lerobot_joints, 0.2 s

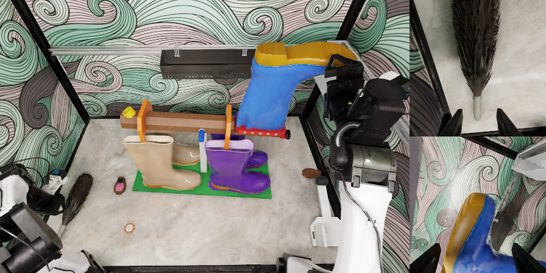R joints -10 70 103 -32 -4 70, 334 -355 558, 99 -11 3, -1 -33 -94, 86. L joints 42 85 62 -62 4 51, 205 474 101, 12 0 -99, -14 -99 -1, 41. Camera -127 -56 888, 64 1 -77, 0 -100 -1
{"right_j1.pos": -10.4, "right_j2.pos": 69.6, "right_j3.pos": 103.1, "right_j4.pos": -32.1, "right_j5.pos": -3.8, "right_j6.pos": 70.1, "right_grip.pos": 92, "left_j1.pos": 41.9, "left_j2.pos": 85.1, "left_j3.pos": 61.9, "left_j4.pos": -62.4, "left_j5.pos": 4.3, "left_j6.pos": 50.9, "left_grip.pos": 43}

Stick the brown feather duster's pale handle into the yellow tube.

{"right_j1.pos": -10.4, "right_j2.pos": 69.6, "right_j3.pos": 103.1, "right_j4.pos": -32.1, "right_j5.pos": -3.8, "right_j6.pos": 70.1, "right_grip.pos": 93, "left_j1.pos": 43.2, "left_j2.pos": 86.3, "left_j3.pos": 59.1, "left_j4.pos": -62.3, "left_j5.pos": 1.6, "left_j6.pos": 52.7, "left_grip.pos": 42}
